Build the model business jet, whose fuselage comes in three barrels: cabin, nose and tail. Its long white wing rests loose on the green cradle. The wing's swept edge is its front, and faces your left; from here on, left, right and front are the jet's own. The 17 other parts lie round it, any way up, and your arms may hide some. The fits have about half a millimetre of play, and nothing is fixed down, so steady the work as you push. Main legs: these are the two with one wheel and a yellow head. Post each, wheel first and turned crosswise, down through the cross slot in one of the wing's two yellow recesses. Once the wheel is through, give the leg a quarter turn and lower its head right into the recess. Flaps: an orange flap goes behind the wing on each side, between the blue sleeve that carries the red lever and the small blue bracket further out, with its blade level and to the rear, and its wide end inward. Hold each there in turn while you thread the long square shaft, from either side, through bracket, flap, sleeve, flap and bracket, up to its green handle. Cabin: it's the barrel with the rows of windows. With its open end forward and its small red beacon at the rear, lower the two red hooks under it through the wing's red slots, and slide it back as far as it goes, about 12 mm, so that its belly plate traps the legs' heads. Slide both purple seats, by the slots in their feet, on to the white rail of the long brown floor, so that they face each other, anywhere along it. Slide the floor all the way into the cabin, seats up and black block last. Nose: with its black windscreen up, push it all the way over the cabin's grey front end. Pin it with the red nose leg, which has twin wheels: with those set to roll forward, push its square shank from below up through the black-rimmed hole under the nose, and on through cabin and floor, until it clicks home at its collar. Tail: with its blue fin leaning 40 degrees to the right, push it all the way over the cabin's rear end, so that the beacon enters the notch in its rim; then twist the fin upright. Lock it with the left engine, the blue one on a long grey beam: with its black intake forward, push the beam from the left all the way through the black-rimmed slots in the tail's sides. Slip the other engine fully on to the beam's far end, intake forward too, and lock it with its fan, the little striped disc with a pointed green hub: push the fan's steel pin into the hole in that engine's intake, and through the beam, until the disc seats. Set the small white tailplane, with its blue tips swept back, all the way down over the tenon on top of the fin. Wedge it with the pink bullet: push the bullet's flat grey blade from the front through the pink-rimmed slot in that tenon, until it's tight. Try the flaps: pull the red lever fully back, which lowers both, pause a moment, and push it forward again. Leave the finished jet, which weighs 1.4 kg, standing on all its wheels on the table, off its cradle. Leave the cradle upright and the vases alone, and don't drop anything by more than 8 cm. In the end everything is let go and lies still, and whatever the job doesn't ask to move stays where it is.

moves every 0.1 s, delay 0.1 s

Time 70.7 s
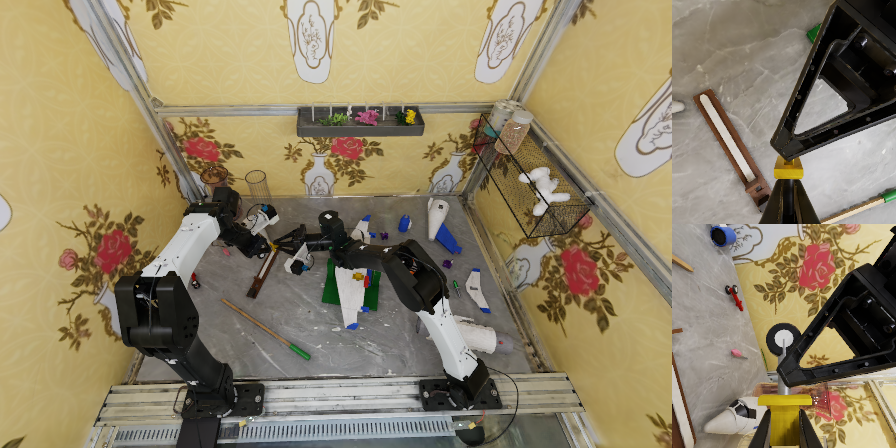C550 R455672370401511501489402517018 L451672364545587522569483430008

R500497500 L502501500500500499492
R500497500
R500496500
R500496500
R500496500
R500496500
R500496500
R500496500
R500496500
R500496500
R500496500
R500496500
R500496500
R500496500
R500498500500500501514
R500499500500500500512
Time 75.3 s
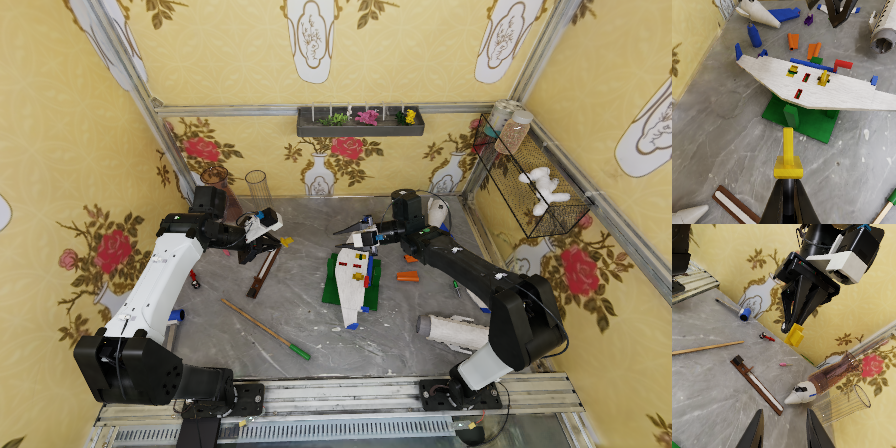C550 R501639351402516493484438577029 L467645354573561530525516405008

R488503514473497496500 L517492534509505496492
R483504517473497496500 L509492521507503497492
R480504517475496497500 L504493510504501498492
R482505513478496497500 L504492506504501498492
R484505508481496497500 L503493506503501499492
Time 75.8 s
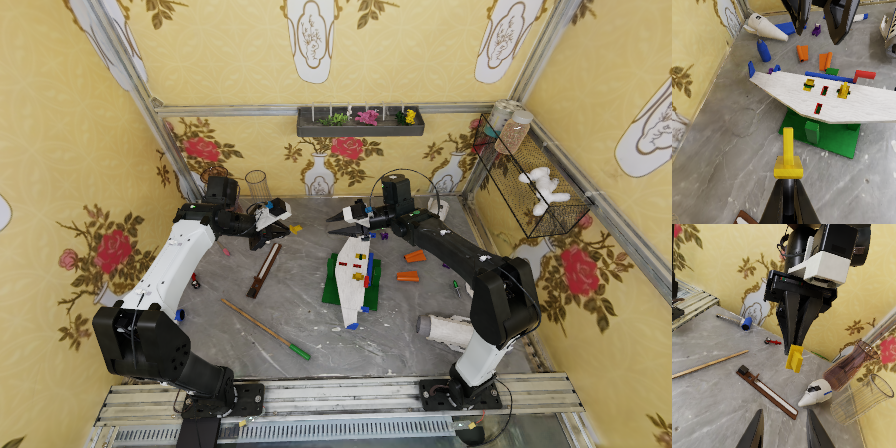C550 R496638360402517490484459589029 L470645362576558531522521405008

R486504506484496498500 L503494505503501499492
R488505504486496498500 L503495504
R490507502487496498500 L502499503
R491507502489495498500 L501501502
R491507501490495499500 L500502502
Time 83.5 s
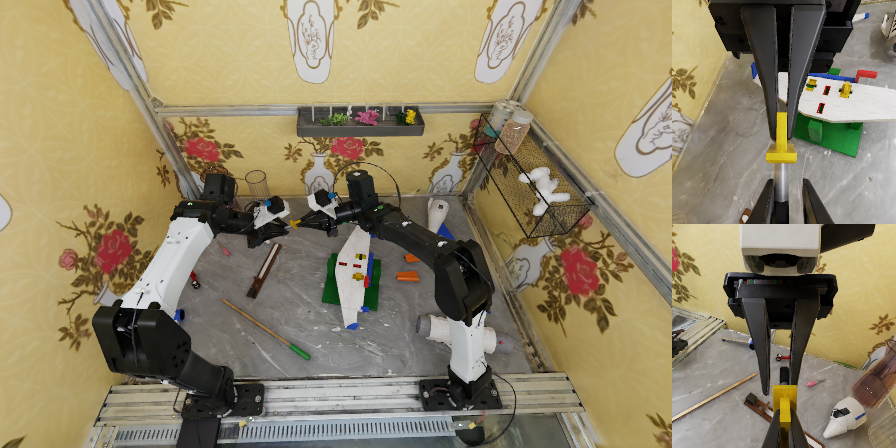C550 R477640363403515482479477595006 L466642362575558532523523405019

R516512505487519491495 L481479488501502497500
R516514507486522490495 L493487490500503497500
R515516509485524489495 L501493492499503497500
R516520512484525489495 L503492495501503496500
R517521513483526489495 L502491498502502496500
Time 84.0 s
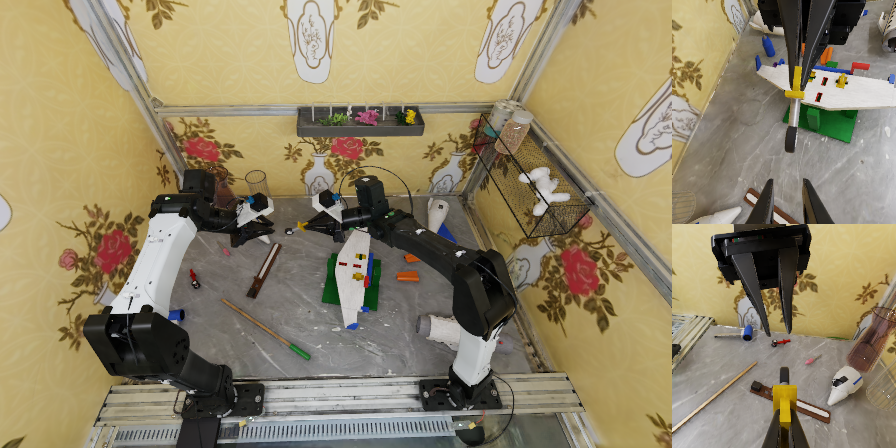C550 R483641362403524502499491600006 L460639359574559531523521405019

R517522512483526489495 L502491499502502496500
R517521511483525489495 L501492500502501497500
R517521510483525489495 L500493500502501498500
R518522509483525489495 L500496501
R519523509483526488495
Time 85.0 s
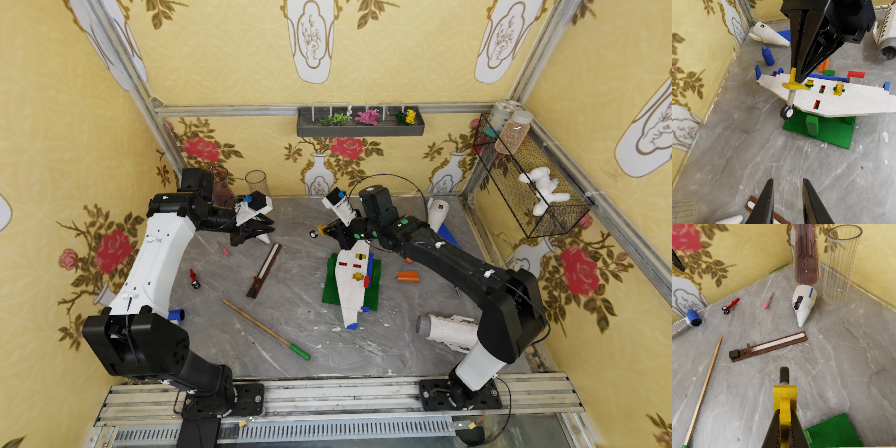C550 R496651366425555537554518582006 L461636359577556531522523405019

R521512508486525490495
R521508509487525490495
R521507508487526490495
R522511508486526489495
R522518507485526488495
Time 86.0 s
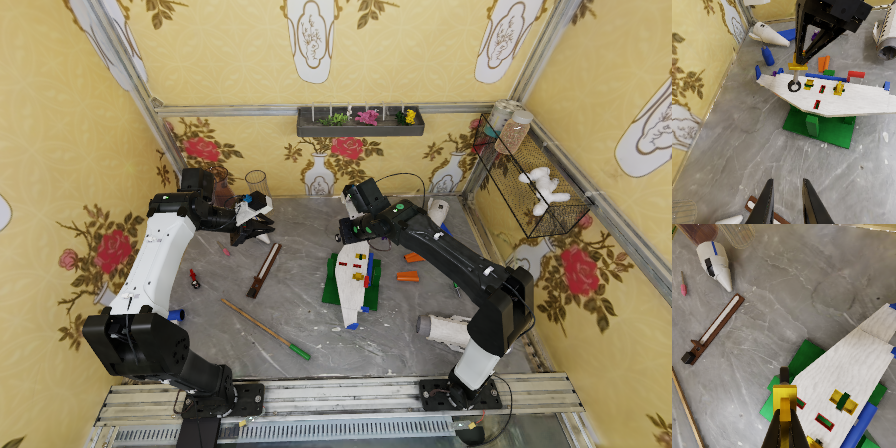C550 R509655368464582545592522534006 L461637359577556531522523405019

R526526505483526486495
R527526504483526485495
R528527502483526484495
R529527501483526484495
R530528500483525484495
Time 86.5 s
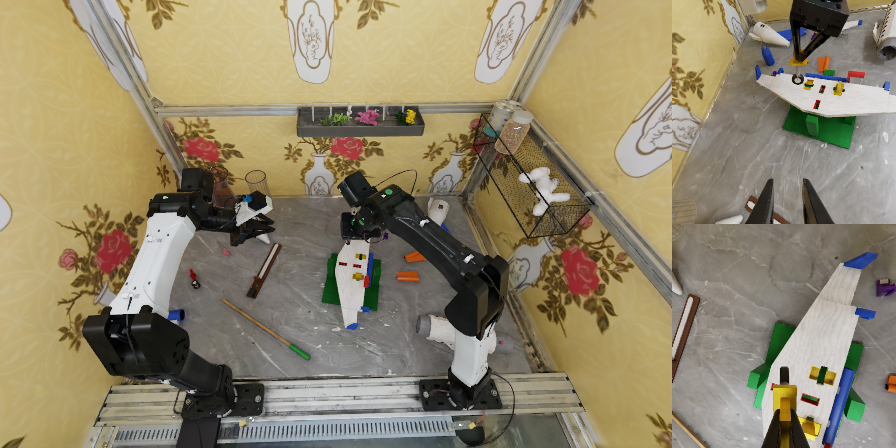C550 R515658370484592537599515504006 L461637359577556531522523405019

R526525499486519486495
R522526499490514488495
R519526499493509490495
R515525501495507491495
R513527502495505491495
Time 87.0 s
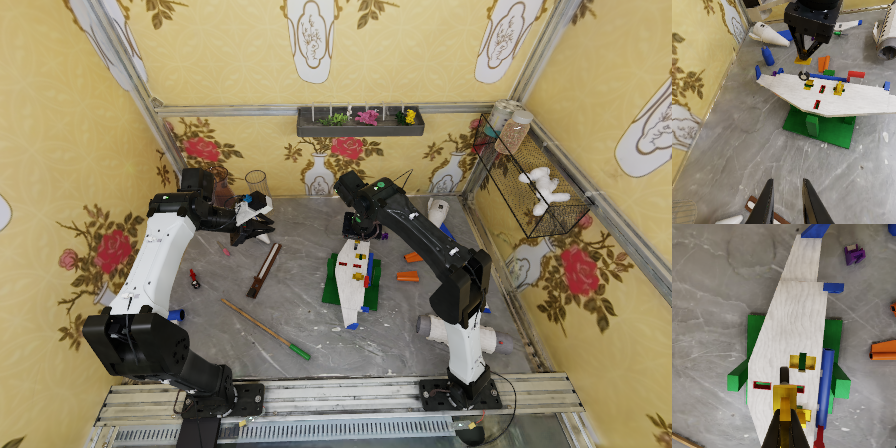C550 R519662368495596529599508489006 L461637359577556531522523405019

R512526504496505492495
R512527505496505492495
R511528505496505492495
R510524506497504493495
R509522507498503493495
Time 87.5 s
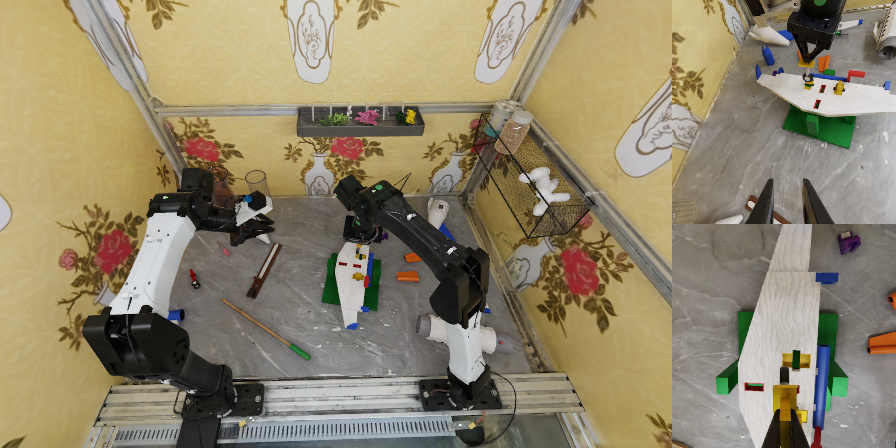C550 R520665368497596527599507486006 L461637359577556531522523405019

R509520507498503493495
R509519506498503493495
R510518506498503493495
R510519506498502493495
R508518505498502493495
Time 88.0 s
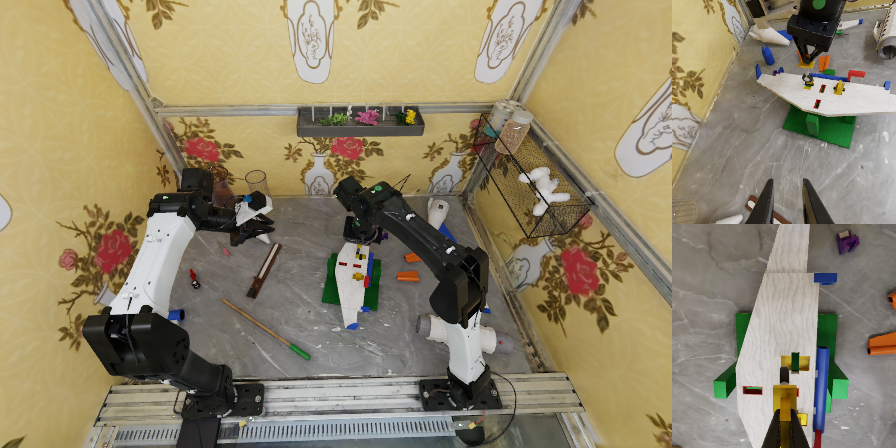C550 R521667369500596527599505484006 L461637359577556531522523405019

R505513503498501495495
R502505501
hold
R501497499
R500497499
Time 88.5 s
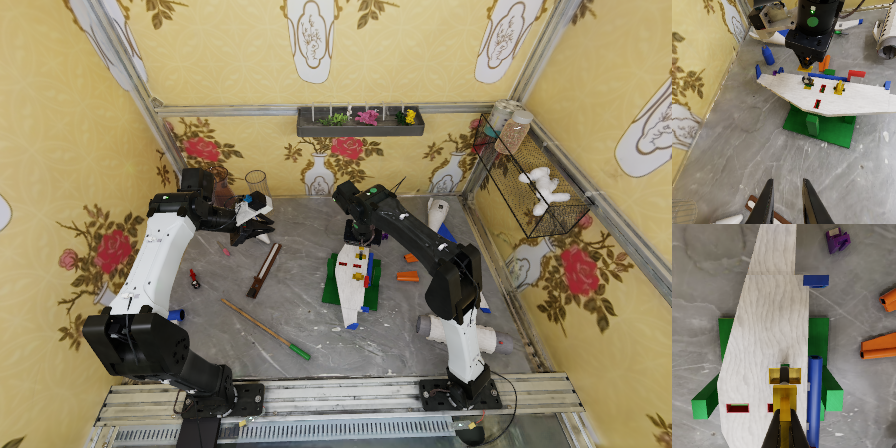C550 R522671370505597525599500483006 L461637359577556531522523405019

R500497499
R500497499
R499497499
R499497499
R499497499
R499497499
R499497499
R499499498
R498501496502499500495
R498503495
R500502496
R498497499503499500495
R497497499
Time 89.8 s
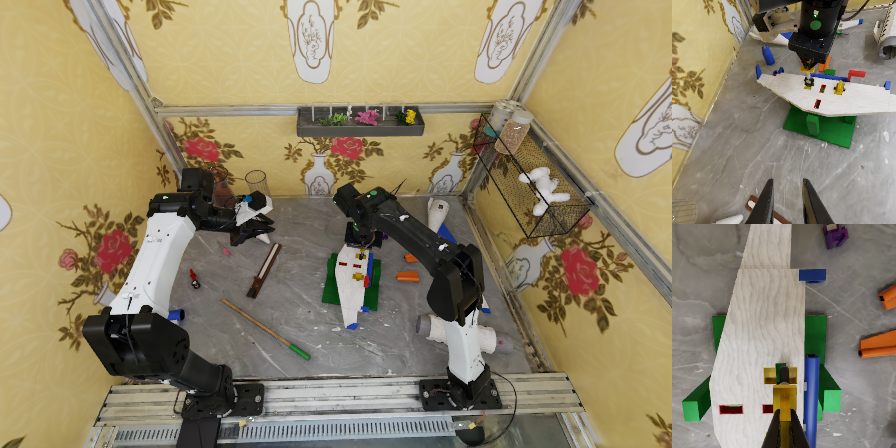C550 R523673369505597524599499483006 L461637359577556531522523405019

R497497499
R498497499
R498497499
R498497499
R499497500
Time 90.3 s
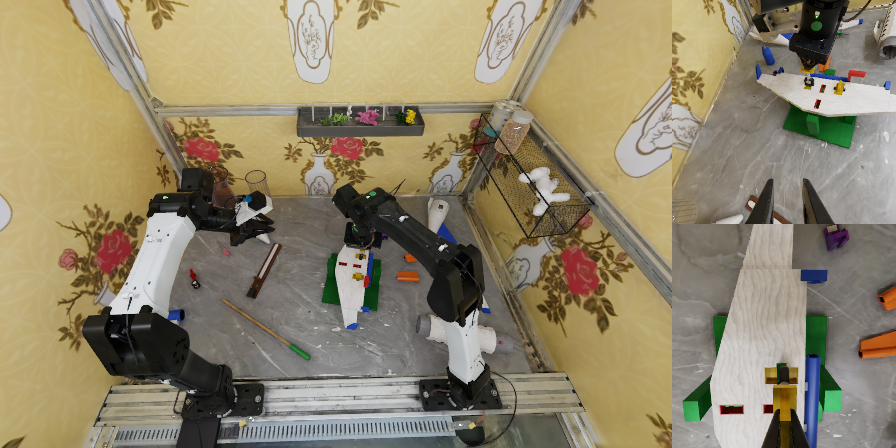C550 R522673369506596526599499484006 L461637359577556531522523405019

R500497500
hold
hold
hold
hold
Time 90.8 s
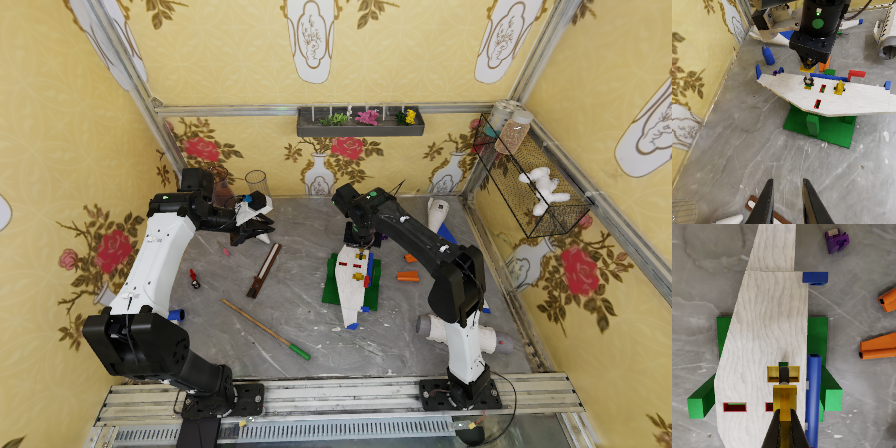C550 R522672369505596527599499484006 L461637359577556531522523405019

hold
R500505500
R500509500
R500513500
R499513501
R499520501
R499527502
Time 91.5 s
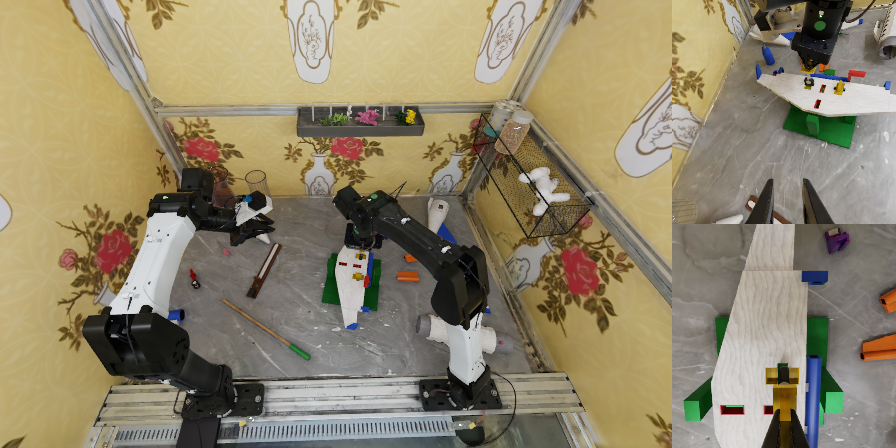C550 R523673368504596529599500484006 L461637359577556531522523405019

R498527502
R498532502497500498495
R498536503496500498495
R498540503496500498495
R498540503495500497495
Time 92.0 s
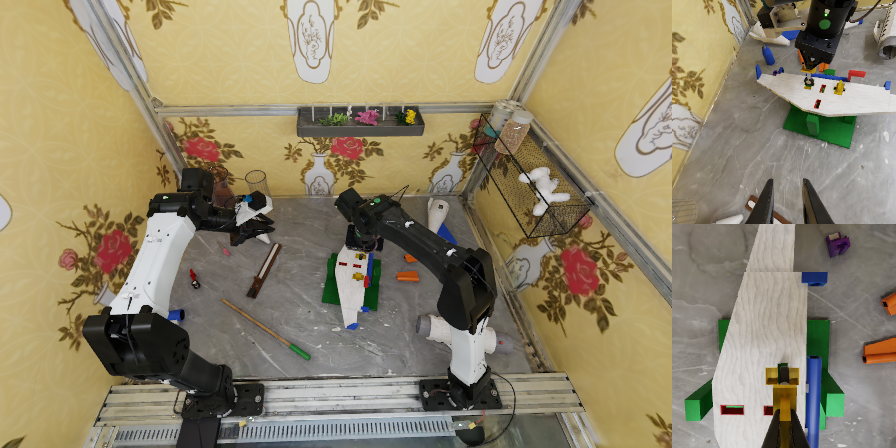C550 R523673368502595532599503484006 L461637359577556531522523405019

R498540504494494497495
R499540505493488496495
R499540505493482496495
R500530504494478496495
R502530502494474495495
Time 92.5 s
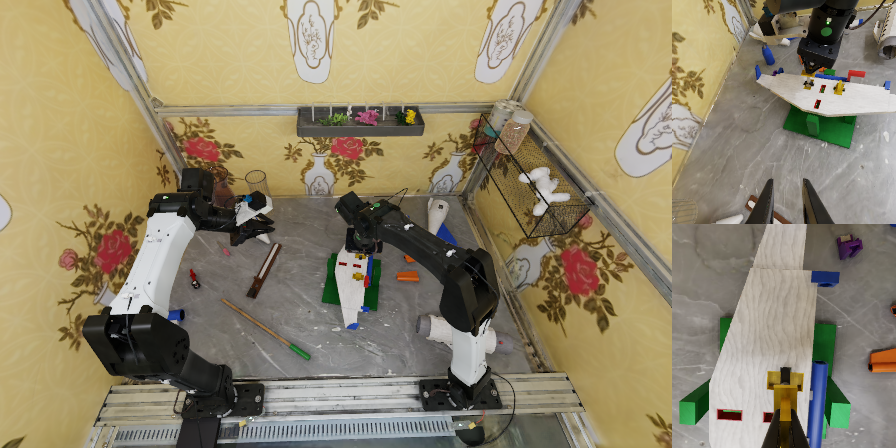C550 R522675368499594533600504492006 L461637359577556531522523405019

R502530502494470494495
R502530502494467493495
R502530502494465493494
R502530501494464492494
R502530501494463492493
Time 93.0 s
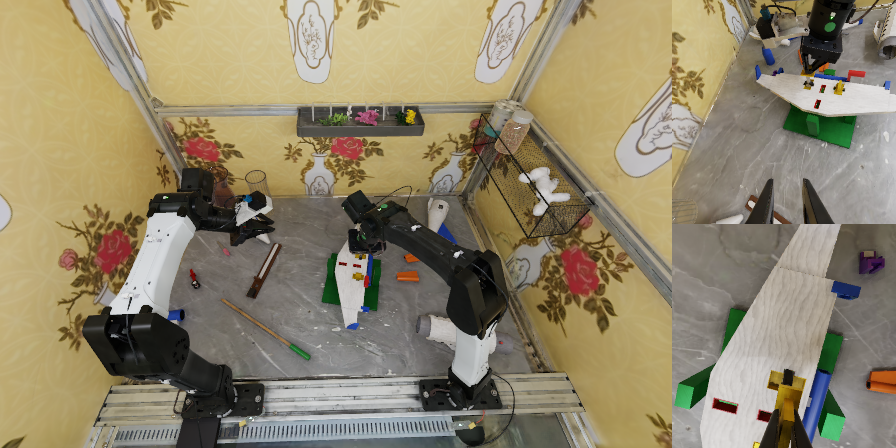C550 R522675369491594533599504514009 L461637359577556531522523405019

R502530500494463492492
R502530500495462492491
R502530499495461492491
R502530498495461491490
R502530498495461491490
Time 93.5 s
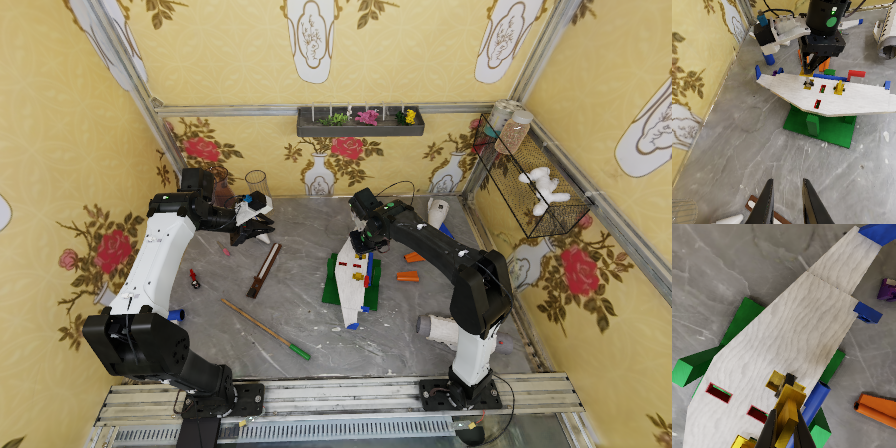C550 R522676370484594530592503540012 L461637359577556531522523405019

R502530497496461492490
R502530497496460492490
R502530497496460492490
R502530497496460491490
R502529497496460491490
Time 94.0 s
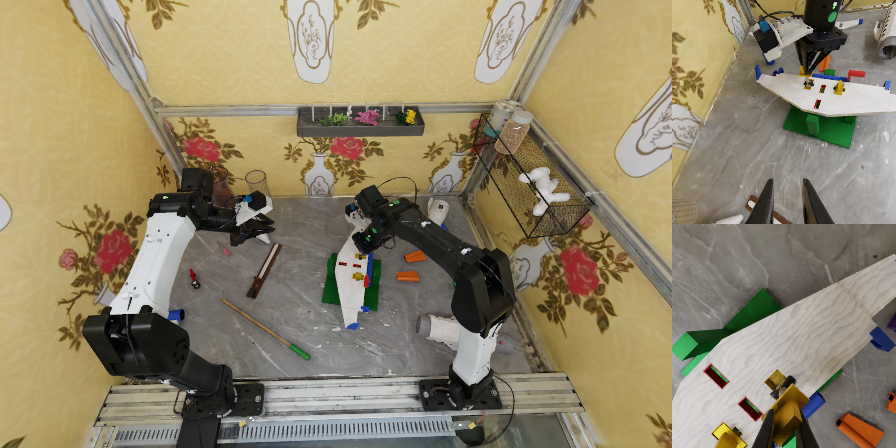C550 R522676370477594526577502564015 L461637359577556531522523405019

R502529497496460491490
R502529497496460491490
R501529497497461492490
R501529498496462493490
R500529498496464494490
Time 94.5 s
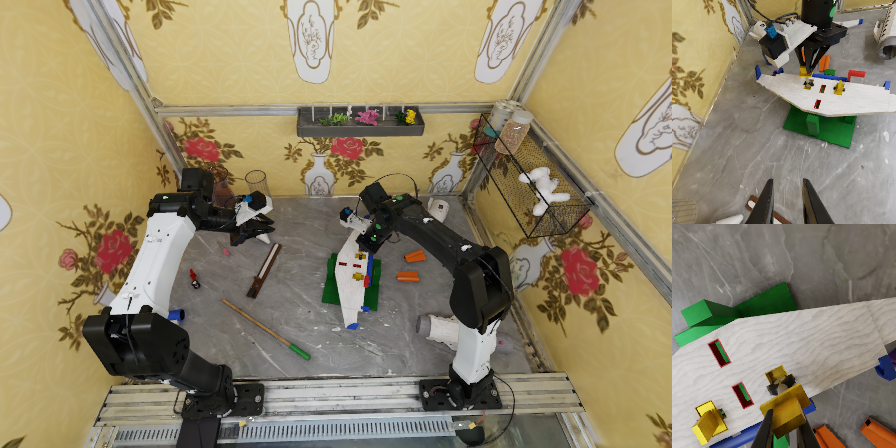C550 R523676369473594519552497586015 L461637359577556531522523405019

R500529499495465494490
R498523498495472497500
R495513499496476501500
R500500500500500500500
R500500500500500500500
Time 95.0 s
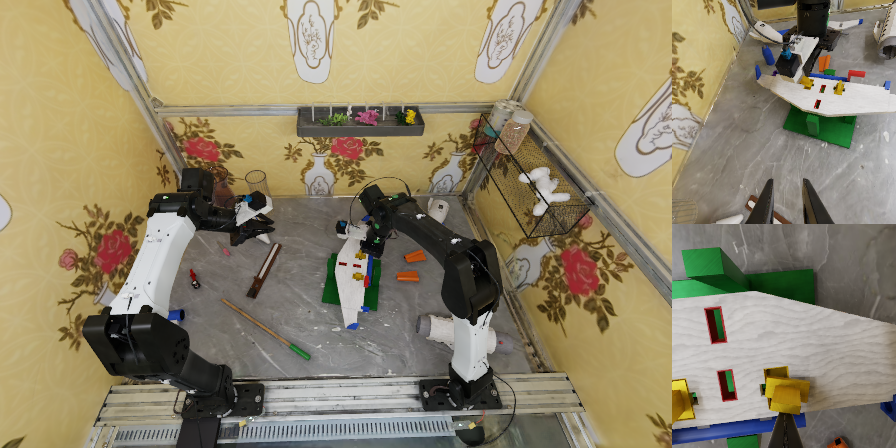C550 R525682370476596512524494597000 L461637359577556531522523405019

hold
hold
R499501499
R498500498
R498500498
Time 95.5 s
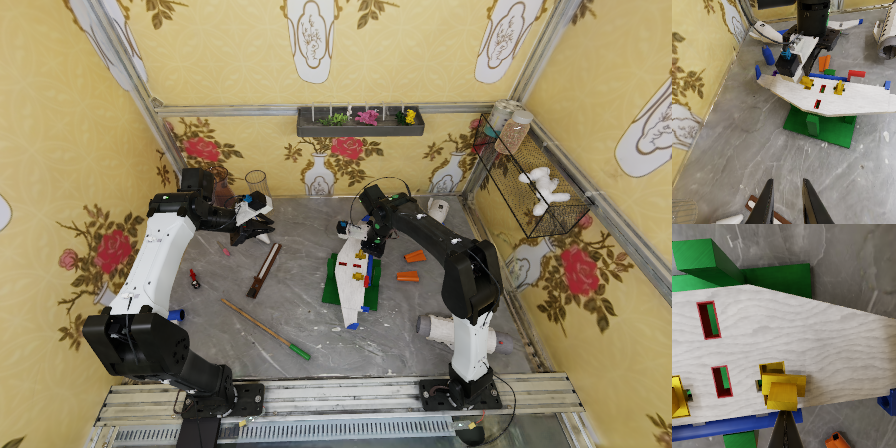C550 R526682370479597513526493596000 L461637359577556531522523405019

R497494497498499501538
R497487497497500500538
R495487499495501496525
R493491501493503493500
R493504500490504488500
R495518495486505484500
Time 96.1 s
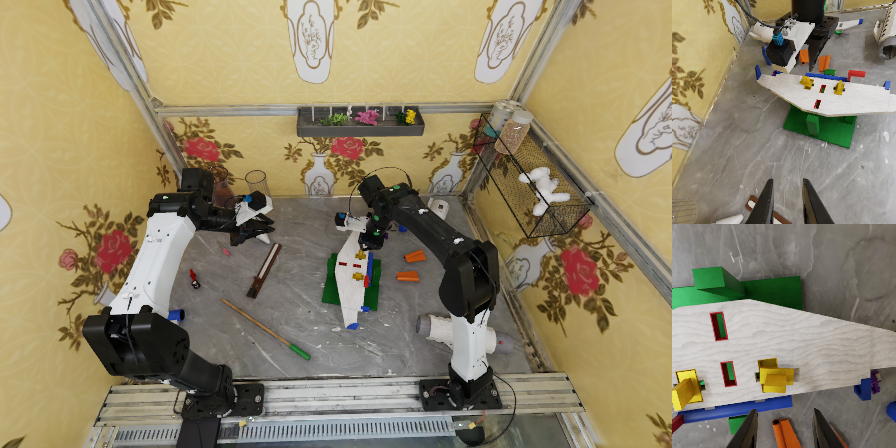C550 R523674372479597514527492596037 L461637359577556531522523405019

R499521493485505482500
R501517493485506482500
R504513492489505486500
R507512490491504489500
R509513487492502492500
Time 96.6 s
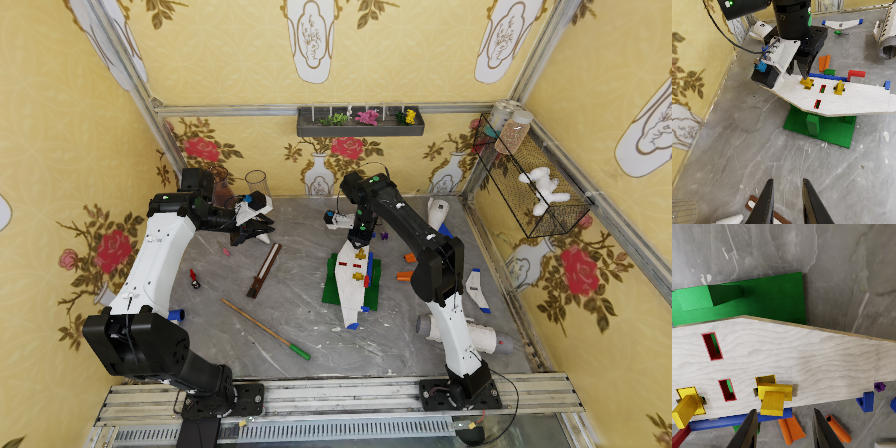C550 R520676372493600504530498595037 L461637359577556531522523405019

R506512492494502494500
R503516496496501495500
R502520497496501496500
R501523498496500496500
R500520499497500497500
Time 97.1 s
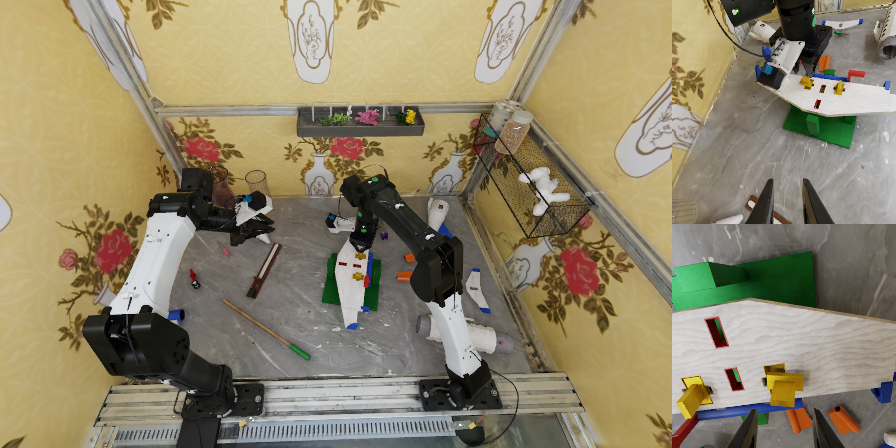C550 R522679370497600500532501595037 L461637359577556531522523405019

R498517501
R498518501
R498518501
R498516501
R498512502
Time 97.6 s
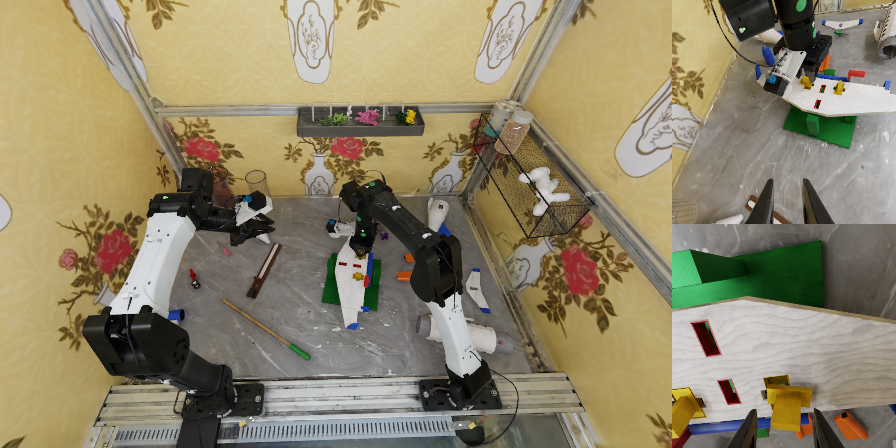C550 R523683370499600499532502595037 L461637359577556531522523405019

R498508501
R498505502
R498504501
R499504500
R499504500500500499469
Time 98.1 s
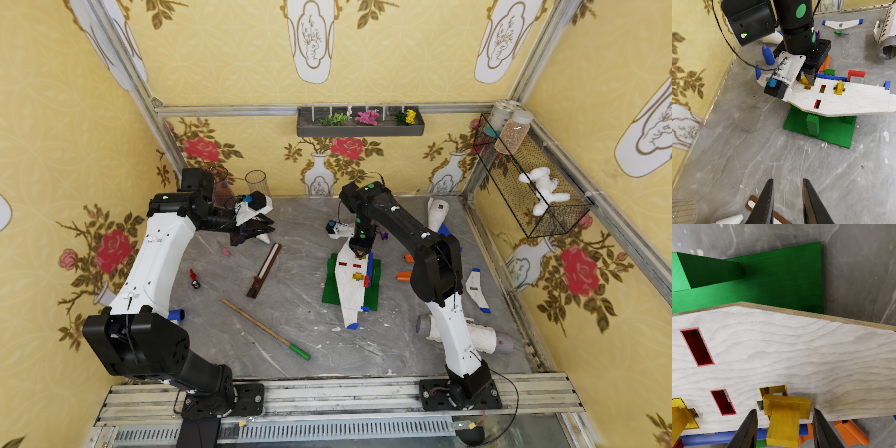C550 R522684371498600499532501595037 L461637359577556531522523405019

R499504499500500499469
R499503499500500500485
R499503499500500500489
R499503499499500500489
R499503499499500500489
